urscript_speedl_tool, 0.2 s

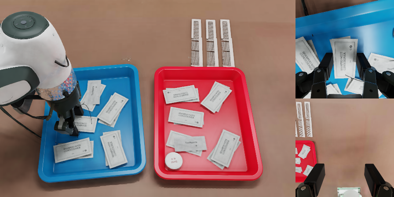R 471 263 555, 1 100 -3, 100 -1 -2, 67. L -202 687 335, 0 100 0, 9 0 100, 46. Camera 702, -1 86 51, 100 1 0

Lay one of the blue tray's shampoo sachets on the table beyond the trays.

speedl(in_tool([-0.039, -0.092, 0.078, 0.00, 0.03, -0.35]), a=5) # right
rq_move(77) # right
speedl(in_tool([-0.009, 0.019, -0.084, 0.00, -0.01, 0.10]), a=5) # left
rq_move(146) # left
